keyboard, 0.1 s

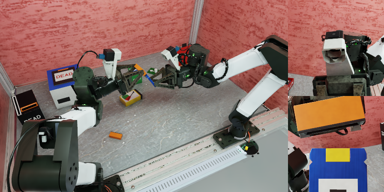R 35 458 590, -91 -2 -42, -42 21 88, 42. L -29 391 567, 84 -16 51, 51 -7 -86, 51. Camera 701, -1 67 74, 100 1 0

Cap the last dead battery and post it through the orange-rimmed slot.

R> a1 r2 x6 L> f1 x10
